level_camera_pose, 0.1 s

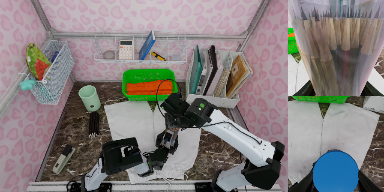R 142 624 371, -2 88 48, 100 -1 6, 70. L 141 777 380, 47 4 88, 88 -1 -47, 66. Camera 876, -1 77 64, 100 1 0
R535656343498588548600499506070 L535694345547504588588499453066

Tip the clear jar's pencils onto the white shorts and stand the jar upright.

R536655343497587549600500506033 L535695345547505588588502453030
